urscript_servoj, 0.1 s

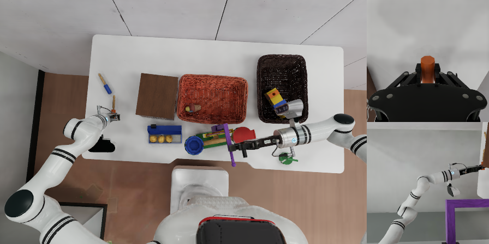R joints 52 72 6 60 20 86 -47, 254 -30 336, -23 97 0, 0 0 -100, 12. L joints -27 -65 -45 -74 -71 49 -23, 361 433 61, 25 7 -97, -3 100 7, 17. Camera 275 115 955, 8 1 -100, 5 -100 -1
servoj([0.9117, 1.2637, 0.1043, 1.0523, 0.3543, 1.5026, -0.8161]) # right
rq_move(205) # right
servoj([-0.4627, -1.1299, -0.7828, -1.2908, -1.2387, 0.8573, -0.4057]) # left
rq_move(179) # left

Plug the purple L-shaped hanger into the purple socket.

servoj([0.9056, 1.2804, 0.1032, 1.0311, 0.3497, 1.5089, -0.8204]) # right
rq_move(255) # right
rq_move(255) # left
